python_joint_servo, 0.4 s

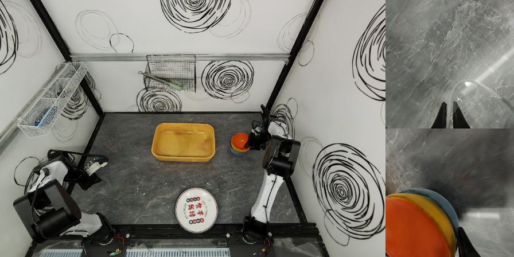R joints -21 128 103 -63 -25 -2, 433 -383 49, 15 39 -91, -25 -87 -42, 24. L joints 36 81 50 -55 21 76, 224 398 75, 27 -26 -93, -65 -76 3, 7. Camera -133 -57 883, 65 -1 -76, -1 -100 1
right.servo_j([-0.363, 2.242, 1.794, -1.108, -0.430, -0.040])
right.gripper.move(0.024)
left.servo_j([0.623, 1.419, 0.869, -0.955, 0.367, 1.334])
left.gripper.move(0.007)

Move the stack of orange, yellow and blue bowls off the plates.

right.servo_j([-0.364, 2.232, 1.789, -1.105, -0.437, -0.041])
right.gripper.move(0.055)
left.gripper.move(0.023)
